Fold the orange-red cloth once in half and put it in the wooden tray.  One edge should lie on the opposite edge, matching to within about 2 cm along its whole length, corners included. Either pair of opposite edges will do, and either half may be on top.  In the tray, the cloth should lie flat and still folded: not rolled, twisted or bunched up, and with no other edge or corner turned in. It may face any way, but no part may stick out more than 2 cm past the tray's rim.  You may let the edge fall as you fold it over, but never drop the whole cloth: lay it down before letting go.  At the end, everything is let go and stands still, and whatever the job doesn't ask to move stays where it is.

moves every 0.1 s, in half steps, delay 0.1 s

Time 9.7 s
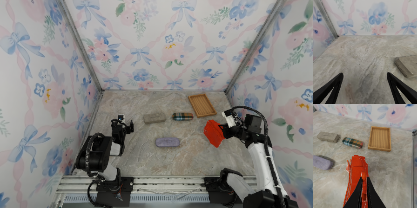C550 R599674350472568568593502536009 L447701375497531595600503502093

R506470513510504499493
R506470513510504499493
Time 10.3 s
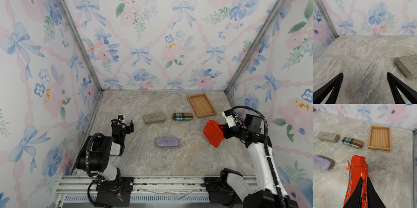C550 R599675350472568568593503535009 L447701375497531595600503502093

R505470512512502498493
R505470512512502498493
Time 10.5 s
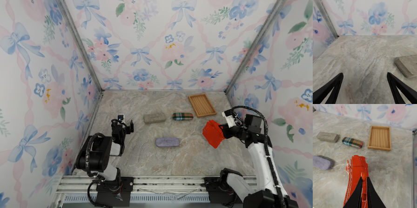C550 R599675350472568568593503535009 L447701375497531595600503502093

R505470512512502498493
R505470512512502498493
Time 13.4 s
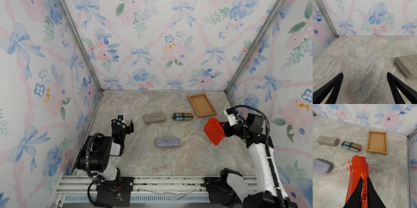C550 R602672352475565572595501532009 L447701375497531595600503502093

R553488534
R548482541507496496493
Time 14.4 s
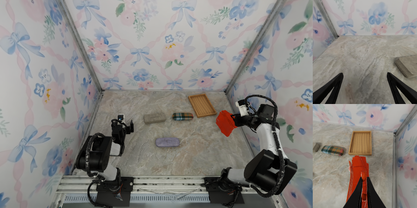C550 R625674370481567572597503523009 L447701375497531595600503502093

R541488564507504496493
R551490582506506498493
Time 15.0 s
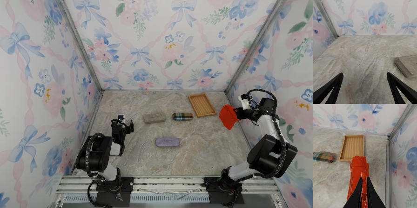C550 R634675383484565574598502520009 L447701375497531595600503502093

R524508569
R515508571
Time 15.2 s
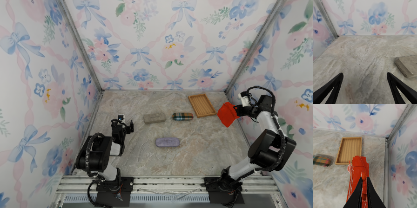C550 R636677389484565574598502520009 L447701375497531595600503502093

R511506578
R510508596
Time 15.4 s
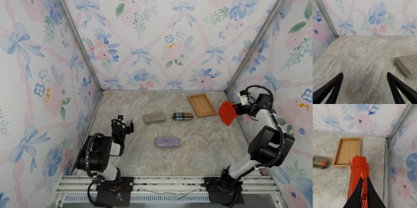C550 R637677394484565574598502520009 L447701375497531595600503502093

R508510572
R506514569
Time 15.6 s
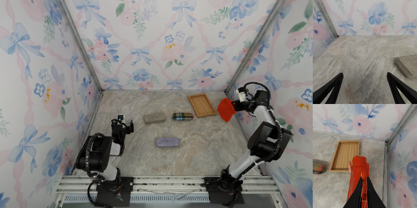C550 R637679401483565574598502521009 L447701375497531595600503502093

R504512576
R502512595
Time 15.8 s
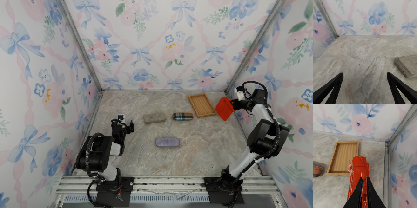C550 R638679405484565574598501520009 L447701375497531595600503502093

R498514572
R497518568
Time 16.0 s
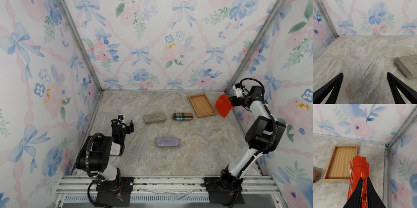C550 R637681412483564575598501521009 L447701375497531595600503502093

R500514574
R499514592
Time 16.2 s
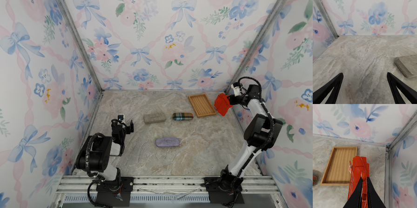C550 R637681417484564575598501520009 L447701375497531595600503502093

R495518565
R480528556493502501493
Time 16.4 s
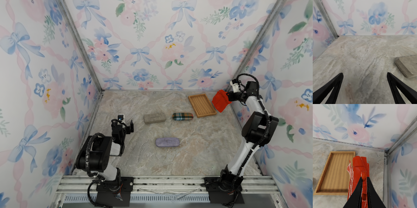C550 R637681425484562577598499521009 L447701375497531595600503502093

R473532557490502501493
R472526563494502500493
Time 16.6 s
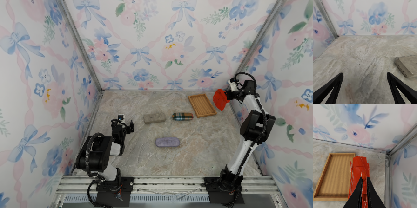C550 R635682429484563576598500520009 L447701375497531595600503502093

R449534538494502500493
R431542511491502502493
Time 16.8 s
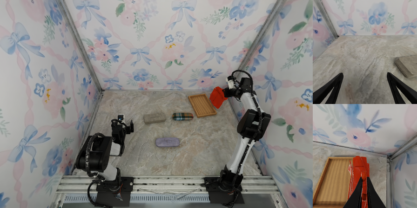C550 R632683433484563576598500521009 L447701375497531595600503502093

R436536502493504501493
R434524496
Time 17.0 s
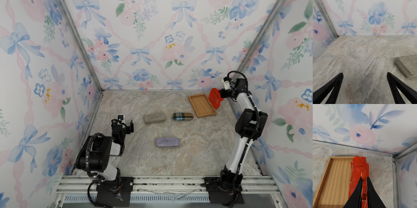C550 R625690433482567572598503522009 L447701375497531595600503502093

R435506495505504496493
R448492494509504495493
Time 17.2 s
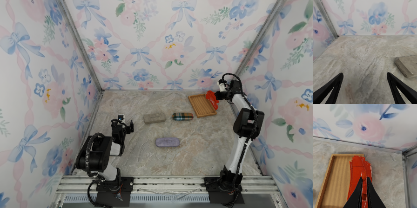C550 R619694431482569570598504522009 L447701375497531595600503502093

R443486498512504495493
R439488499513504494493
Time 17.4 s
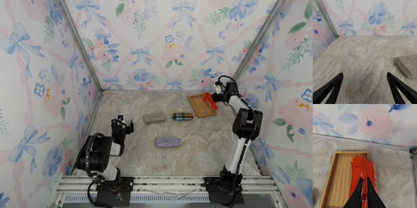C550 R614696430482569570598504522009 L447701375497531595600503502093

R445490500512504495493
R444490502512504495493
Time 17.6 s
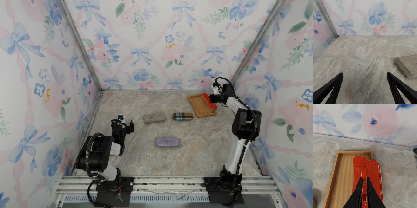C550 R609699428482569570598503522009 L447701375497531595600503502093

R453484506512504495493
R460482502510506497493
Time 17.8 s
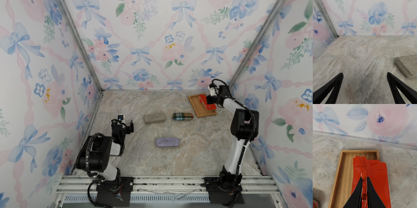C550 R604700428482568571598503522009 L447701375497531595600503502093

R467480504510504497493
R474478504510504497493
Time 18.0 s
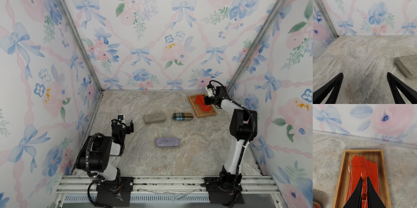C550 R601701427483568571598503522009 L447701375497531595600503502093

R480478504509504495493
R481478503507504496493
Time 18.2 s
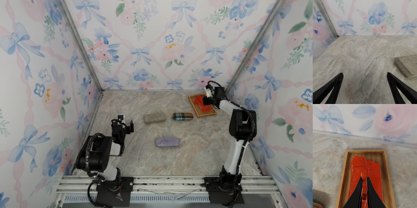C550 R599702427483568571598502521009 L447701375497531595600503502093

R481478503507504496493
R481478503507504496493
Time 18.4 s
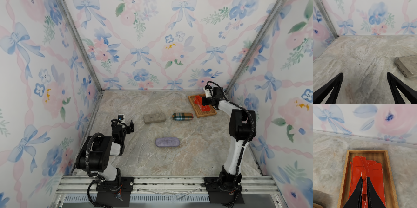C550 R598702427483568572598502521009 L447701375497531595600503502093

R483480501507502496493
R484480503507502496493
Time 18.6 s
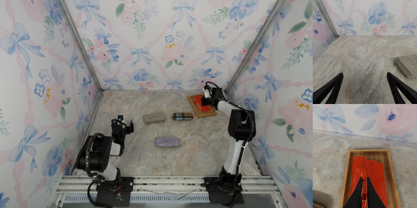C550 R596702427484568572598502521009 L447701375497531595600503502093

R490476503509502498493
R494474505509502498493
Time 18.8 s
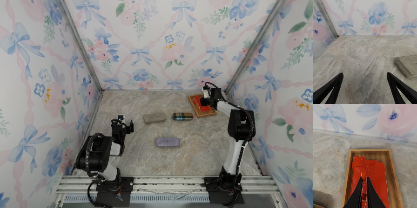C550 R595703426484568572598502521009 L447701375497531595600503502093

R497472505507502496493
R498472507506502498493
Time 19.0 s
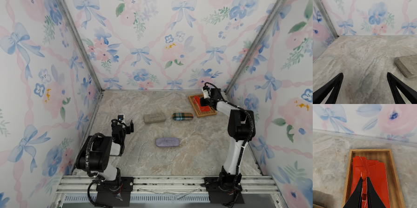C550 R595703426484567572598502520009 L447701375497531595600503502093

R498472504506502498493
R497472505506502498493
R497472505506502498493
R497472505506500498493
R497472505506500498493
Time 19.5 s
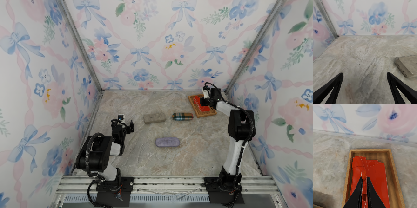C550 R595703426484567572598502520009 L447701375497531595600503502093

R497472505507500496493
R497472505507500496493
R497472505507500496493
R497472505506500498493
R525472511506500498508
R547474515506500498500
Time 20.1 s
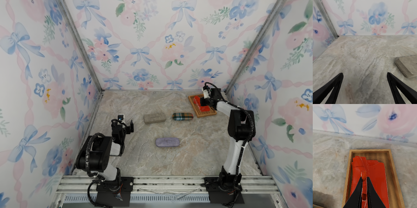C550 R595702427484567573598502520009 L447701375497531595600503502093

R547476515
R554486517
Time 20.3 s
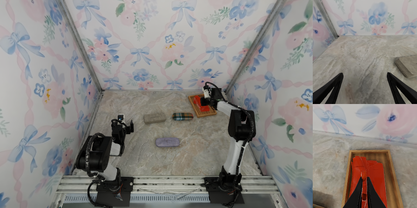C550 R598701427484566574598502519009 L447701375497531595600503502093

R549502514
R540516513
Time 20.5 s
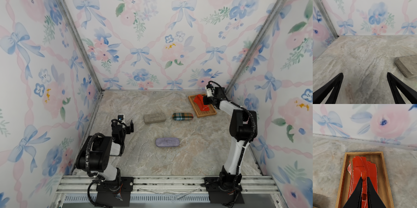C550 R602699428485565575598501518009 L447701375497531595600503502093

R532522513
R525534511496496498500
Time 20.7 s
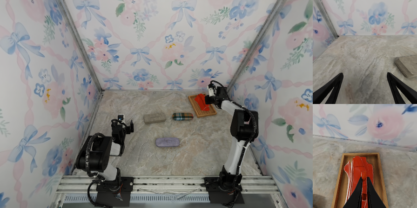C550 R605698429485564576598501518009 L447701375497531595600503502093

R519542507496496498500
R516542507496496498500
